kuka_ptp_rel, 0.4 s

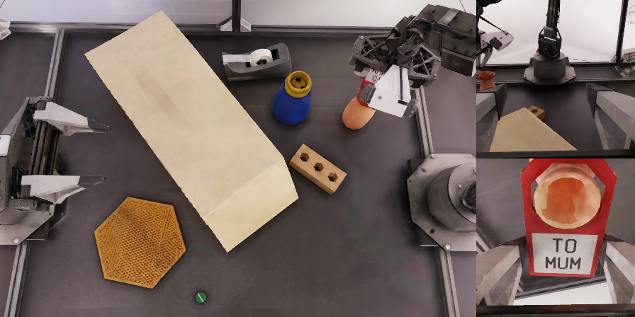R joints -48 -10 36 -10 61 -115, 238 -288 128, 15 -5 -99, 31 95 -1, 52. L joints 0 -58 69 2 -15 -1, 0 177 317, -1 -100 5, -100 1 -1, 61. Camera -148 -5 773, 30 0 -95, 1 -100 1

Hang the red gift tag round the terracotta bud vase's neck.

R: PTP_REL {A1 -0.04, A2 -0.07, A3 0.07, A4 0.08, A5 -0.07, A6 0.01}
R: GRIP(40.5)
